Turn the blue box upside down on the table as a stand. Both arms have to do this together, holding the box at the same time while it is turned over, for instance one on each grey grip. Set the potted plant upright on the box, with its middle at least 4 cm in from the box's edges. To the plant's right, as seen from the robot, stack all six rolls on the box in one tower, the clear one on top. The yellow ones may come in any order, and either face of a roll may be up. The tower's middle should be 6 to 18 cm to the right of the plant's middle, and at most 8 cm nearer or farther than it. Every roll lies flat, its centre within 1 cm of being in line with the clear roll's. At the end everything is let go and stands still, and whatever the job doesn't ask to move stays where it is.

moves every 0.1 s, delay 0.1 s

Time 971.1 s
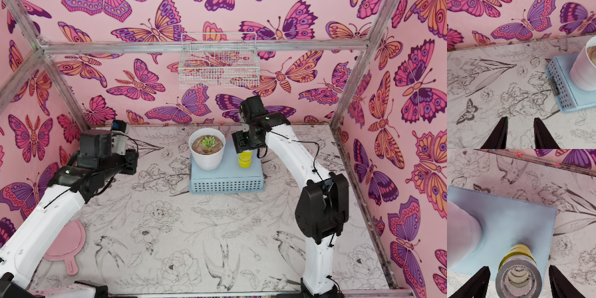C550 R521672401486586549596499528067 L432657378514561578599497485030

R502495495
R503490489
R509480477
R515469467
R522468459
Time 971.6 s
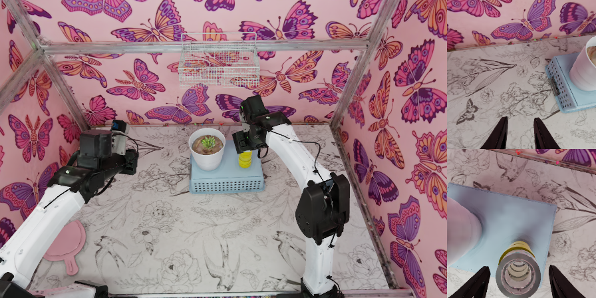C550 R522669397487587548596499528067 L432657378514561578599497485030

R528476456
R528490460
R526499466496500499500
R521503472496499499500
R517503475497499500500
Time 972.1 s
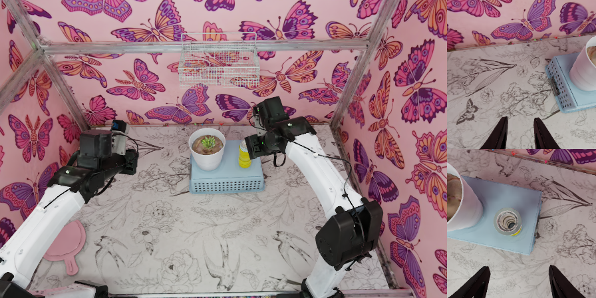C550 R531660384488585551596498527067 L432657378514561578599497485030

R514502478497499501500
R511500481
R508501486
R506503487
R506504487497499501500
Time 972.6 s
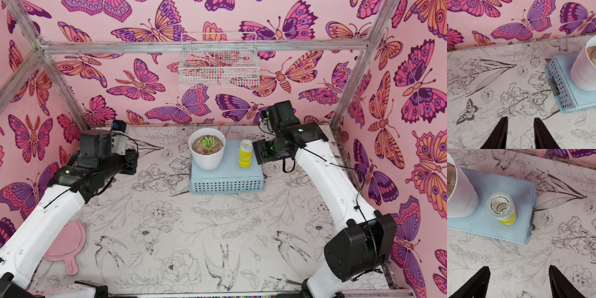C550 R535658379487585550596498527067 L432657378514561578599497485030

R507504486
R507503485
R508502485
R506503488
R504504491
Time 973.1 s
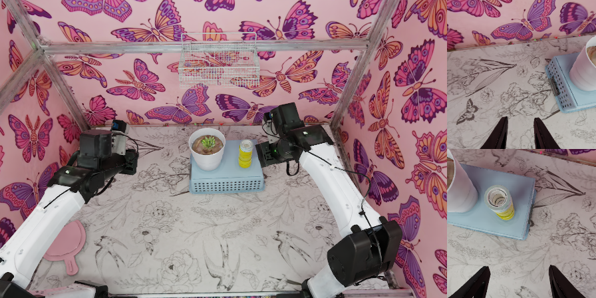C550 R538658376487586550596498527067 L432657378514561578599497485030

R502505493
R501506493
R501506493
R501506493
R501504495
R501501497
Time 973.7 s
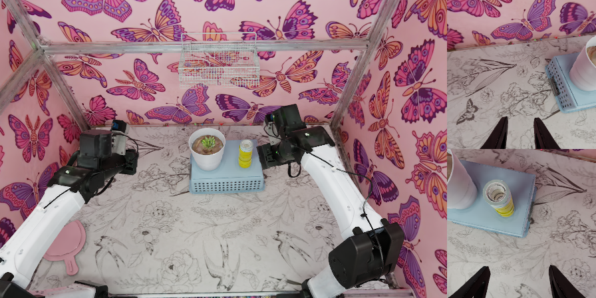C550 R538659375487587548596499528067 L432657378514561578599497485030

hold
hold
hold
hold
hold
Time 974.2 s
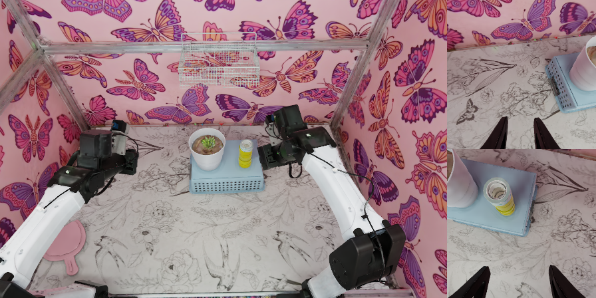C550 R538659375486586548596500528067 L432657378514561578599497485030

hold
hold
hold
hold
hold
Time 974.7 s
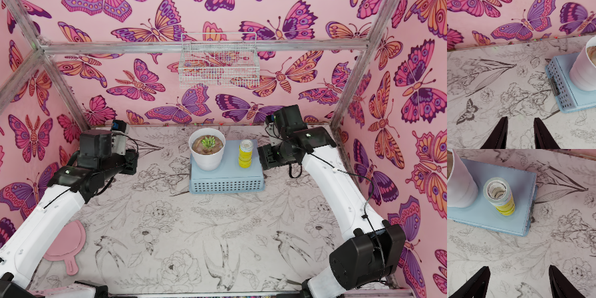C550 R538659375486586548596500528067 L432657378514561578599497485030

hold
hold
hold
hold
hold
